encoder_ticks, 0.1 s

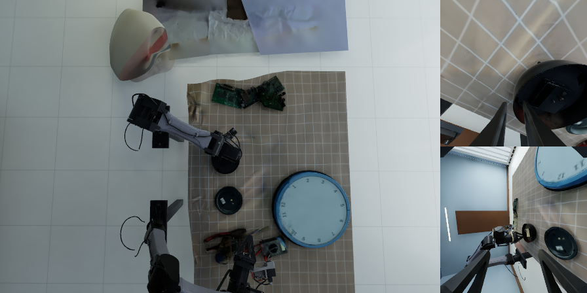R joints -23 114 103 -88 -70 -17, 394 -222 243, 31 89 -33, -1 -34 -94, 80. L joints -23 97 63 -54 1 -66, 271 117 54, 1 -1 -100, 68 -73 1, 28. Camera 291 49 1027, 0 8 -100, 100 0 0
1787,3349,3215,1045,1255,1850,80,1784,3155,2764,1432,2062,1294,28

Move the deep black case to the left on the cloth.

1787,3349,3215,1045,1255,1850,80,1783,3182,2756,1452,2064,1292,28
